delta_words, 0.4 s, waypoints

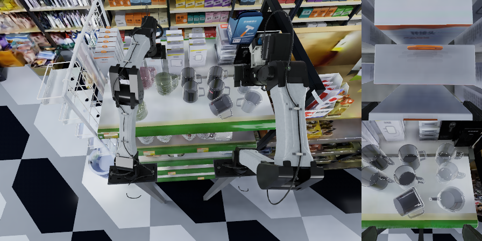R 239 531 461, -4 77 64, 100 1 6, 92. L -151 702 744, -3 88 47, 100 1 6, 91. Camera 827, -1 88 47, 100 1 0

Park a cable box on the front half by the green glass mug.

R right 0 tipaway 0 open 1 L right 2 up 28 near 5 tipnear 1 open 1
